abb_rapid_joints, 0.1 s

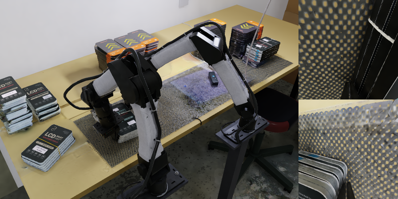R joints 37 125 89 -33 -7 43, 380 86 26, 21 33 -92, -4 -94 -34, 0. L joints 4 100 56 -48 11 2, 278 216 21, -1 -19 -98, 4 -98 19, 0. Camera -434 589 816, 63 -48 -61, -61 -79 -1
T_ROB_R: MoveAbsJ [37.0,124.7,89.3,-33.4,-7.4,43.1], vmax, fine, tool0;
T_ROB_R: g_MoveTo 0.0;
T_ROB_L: MoveAbsJ [3.6,100.0,55.8,-47.8,11.4,1.6], vmax, fine, tool0;
T_ROB_L: g_MoveTo 0.0;

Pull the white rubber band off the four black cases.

T_ROB_R: MoveAbsJ [37.4,126.0,91.1,-33.4,-9.3,40.3], vmax, fine, tool0;
T_ROB_L: MoveAbsJ [2.9,98.7,54.0,-45.6,14.3,-5.5], vmax, fine, tool0;
